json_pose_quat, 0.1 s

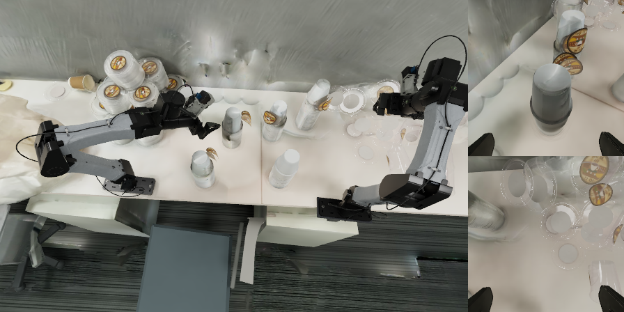R 274 -474 309, 46 2 -89, 1 -100 -1, 92. L 217 118 237, 50 -72 -48, -82 -57 -1, 92. Camera -272 -4 984, 42 3 -91, 11 -99 2
{"right": {"position": [0.274, -0.474, 0.309], "rotation": [0.008, -0.971, -0.006, -0.239], "gripper": 0.092}, "left": {"position": [0.217, 0.118, 0.237], "rotation": [0.235, 0.761, -0.400, 0.453], "gripper": 0.092}}

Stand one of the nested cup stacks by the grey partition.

{"right": {"position": [0.274, -0.474, 0.310]}, "left": {"position": [0.216, 0.117, 0.236], "rotation": [0.236, 0.760, -0.401, 0.453]}}
